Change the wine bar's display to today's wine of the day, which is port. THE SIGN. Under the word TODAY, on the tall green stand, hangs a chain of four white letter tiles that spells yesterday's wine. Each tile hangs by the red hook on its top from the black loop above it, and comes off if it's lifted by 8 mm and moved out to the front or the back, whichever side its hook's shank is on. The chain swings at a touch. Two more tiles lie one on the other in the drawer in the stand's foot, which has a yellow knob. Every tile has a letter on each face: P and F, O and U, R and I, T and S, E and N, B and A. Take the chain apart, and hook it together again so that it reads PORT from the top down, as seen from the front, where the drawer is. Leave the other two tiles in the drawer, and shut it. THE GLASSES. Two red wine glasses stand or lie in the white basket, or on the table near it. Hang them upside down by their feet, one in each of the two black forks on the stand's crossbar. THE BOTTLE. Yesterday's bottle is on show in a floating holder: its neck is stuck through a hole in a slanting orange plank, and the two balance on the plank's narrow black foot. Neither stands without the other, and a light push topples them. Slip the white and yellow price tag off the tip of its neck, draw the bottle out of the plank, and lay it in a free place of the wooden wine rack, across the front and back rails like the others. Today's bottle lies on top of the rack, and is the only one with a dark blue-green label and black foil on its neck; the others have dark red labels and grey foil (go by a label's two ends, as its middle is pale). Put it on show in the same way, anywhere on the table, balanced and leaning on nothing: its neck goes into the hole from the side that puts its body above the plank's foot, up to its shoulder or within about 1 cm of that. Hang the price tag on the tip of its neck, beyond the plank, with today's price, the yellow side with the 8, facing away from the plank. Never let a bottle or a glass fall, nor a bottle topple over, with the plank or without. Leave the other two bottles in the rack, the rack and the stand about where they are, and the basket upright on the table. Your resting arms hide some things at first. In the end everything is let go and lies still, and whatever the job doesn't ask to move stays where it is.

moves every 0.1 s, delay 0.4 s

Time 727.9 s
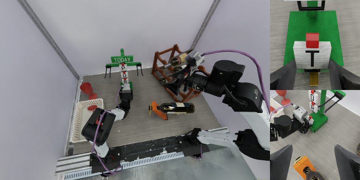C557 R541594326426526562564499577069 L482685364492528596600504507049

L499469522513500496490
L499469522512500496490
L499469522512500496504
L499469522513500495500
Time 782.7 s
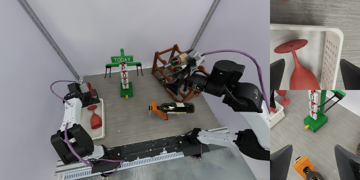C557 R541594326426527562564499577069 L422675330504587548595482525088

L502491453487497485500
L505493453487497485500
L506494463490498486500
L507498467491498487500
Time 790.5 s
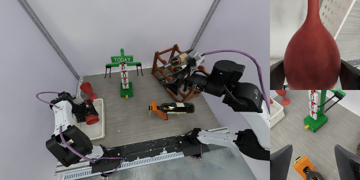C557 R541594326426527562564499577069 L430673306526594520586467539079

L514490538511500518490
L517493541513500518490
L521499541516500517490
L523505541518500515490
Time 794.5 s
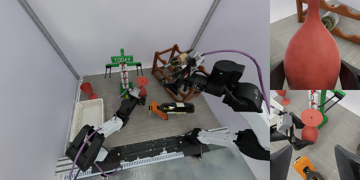C557 R541594326426527562564499577069 L514656346551500586586499449079

L497473508510499494490
L496470506510499494490
L496468506510498494490
L496469506510498494490
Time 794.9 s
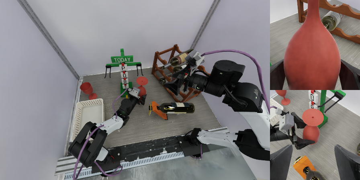C557 R541594326426527562564499577069 L514658348551500586586499449079

L496469506510498494490
L496470506510498495490
L497474505508498495490
L499479503506499496490
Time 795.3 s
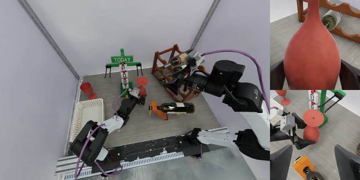C557 R541594326426527562564499577069 L514658348552500586586499448079

L500485502504499498490
L499491501
L499496500
hold
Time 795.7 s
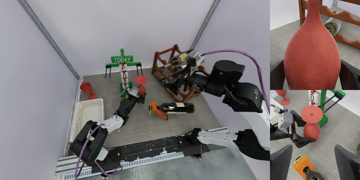C557 R541594326426527562564499577069 L513653350551492586586499449079

hold
hold
hold
L500503499
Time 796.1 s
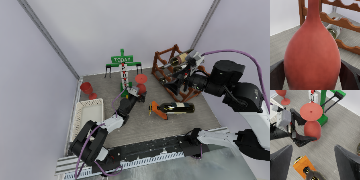C557 R541594326426527562564499577069 L513651350550490586586499449079

L500505500
L500505500
L500504499
L501503499
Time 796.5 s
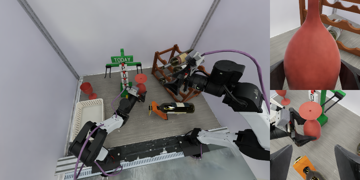C557 R541594326426527562564499577069 L513650350550489586586499450079

L500502499
hold
hold
hold
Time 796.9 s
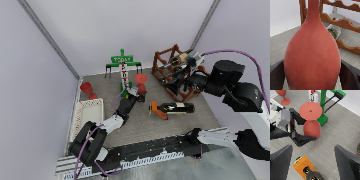C557 R541594326426527562564499577069 L513651350550490586586500450079

L500501506
L500501513
L499500519
L498503525501500500490
L500510525
L502515524498502502490
L503511523499503501490
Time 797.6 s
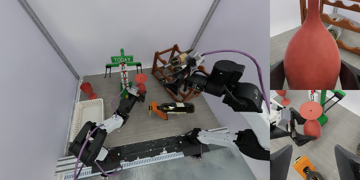C557 R541594326426527562564499577069 L512648352549488586587500451079

L503507523
L502508524
L502511523
L502512517498502501490
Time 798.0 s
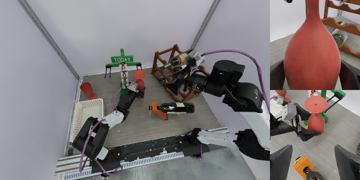C557 R541594326426527562564499577069 L511649359548488587588500452079

L502514515498502501490
L502514514497502501490
L502514516497502501490
L501513514497502501490
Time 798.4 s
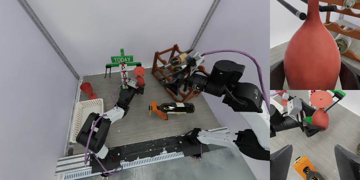C557 R541594326426527562564499577069 L510647365548487587587501451079

L500514513498501501490
L500515513497501501490
L500515514
L500514514
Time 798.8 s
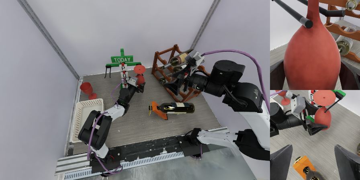C557 R541594326426527562564499577069 L511647368549486586587501451079

L501514510497502501490
L501515507497501501490
L501515505497501501490
L500515505497501501490
